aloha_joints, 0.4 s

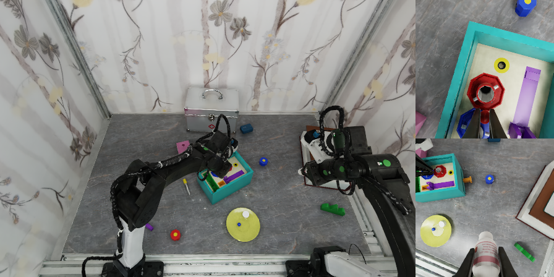R joints 5 61 75 -71 -8 -14, 241 -259 264, 49 19 -85, 36 -93 0, 28. L joints -40 111 81 -30 3 2, 360 -4 91, 34 -34 -87, -71 -71 0, 12. Camera -127 59 881, 63 -1 -78, -1 -100 0
[-0.705, 1.944, 1.416, -0.526, 0.054, 0.040, 0.13, 0.087, 1.063, 1.301, -1.241, -0.138, -0.241, 0.29]

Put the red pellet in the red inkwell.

[-0.706, 1.924, 1.418, -0.449, 0.048, 0.024, 0.00, 0.087, 1.063, 1.301, -1.240, -0.138, -0.241, 0.00]
